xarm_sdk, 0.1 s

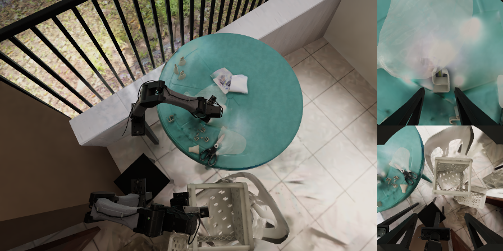R 275 -268 314, 44 3 -90, 3 -100 -2, 92. L 400 221 45, 16 24 -96, 77 -64 -3, 58. Camera 279 -166 1180, 2 27 -96, 100 -7 0
right.set_servo_cartesian([274.5, -268.2, 314.0, -178.8, -26.4, 1.1])
right.set_gripper_position(850)
left.set_servo_cartesian([399.6, 221.4, 44.8, -177.9, -16.9, 49.5])
left.set_gripper_position(533)

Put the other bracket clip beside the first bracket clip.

right.set_servo_cartesian([274.4, -268.2, 314.1, -178.7, -26.4, 1.0])
left.set_servo_cartesian([407.5, 227.3, 44.4, -179.4, -30.5, 51.5])
left.set_gripper_position(523)
